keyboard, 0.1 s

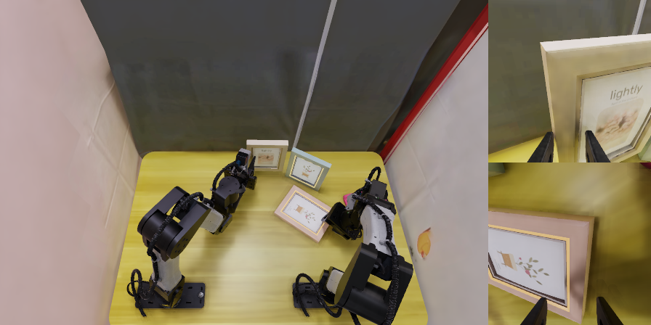R 272 920 313, -31 93 21, 75 38 -54, 43. L 16 836 504, 36 8 93, 93 0 -36, 27. Camera 966, 0 86 51, 100 0 0

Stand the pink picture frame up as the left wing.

L> f2 x27
